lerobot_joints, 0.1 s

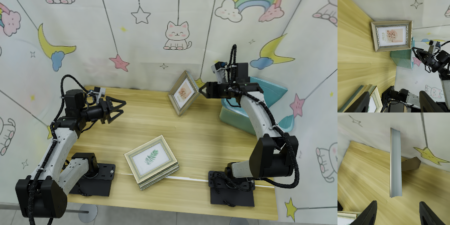R joints 7 81 65 -37 -32 3, 346 -175 204, 42 59 -68, 37 -80 -47, 57. L joints 3 48 30 -20 57 -53, 232 179 207, 47 -82 -34, 12 -32 94, 64. Camera -162 -40 955, 46 3 -89, 7 -100 1
{"right_j1.pos": 7.3, "right_j2.pos": 81.5, "right_j3.pos": 64.7, "right_j4.pos": -37.3, "right_j5.pos": -32.4, "right_j6.pos": 3.2, "right_grip.pos": 61, "left_j1.pos": 2.6, "left_j2.pos": 48.4, "left_j3.pos": 30.2, "left_j4.pos": -20.4, "left_j5.pos": 56.9, "left_j6.pos": -52.8, "left_grip.pos": 68}

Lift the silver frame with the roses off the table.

{"right_j1.pos": 9.3, "right_j2.pos": 83.6, "right_j3.pos": 63.6, "right_j4.pos": -33.1, "right_j5.pos": -31.1, "right_j6.pos": 5.1, "right_grip.pos": 60, "left_j1.pos": 2.6, "left_j2.pos": 48.3, "left_j3.pos": 30.2, "left_j4.pos": -20.4, "left_j5.pos": 57.0, "left_j6.pos": -52.8, "left_grip.pos": 68}
